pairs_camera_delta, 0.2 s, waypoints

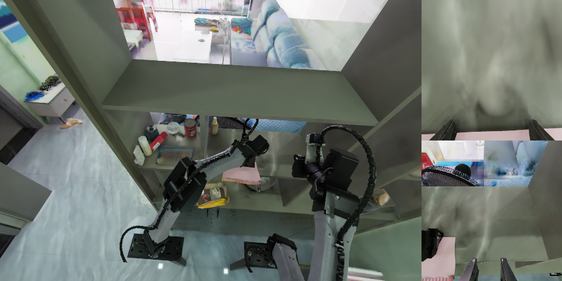R 318 61 618, 7 -33 94, 100 7 -5, 23. L 147 91 838, 6 13 99, 99 12 -8, 69. Camera 1127, 3 -62 -79

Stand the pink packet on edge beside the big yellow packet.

R: position x=+0 y=+0 z=+0 grip=+1 | L: position x=-3 y=-9 z=-21 rotation rx=-0.4 ry=-1.8 rz=+1.9 grip=+1
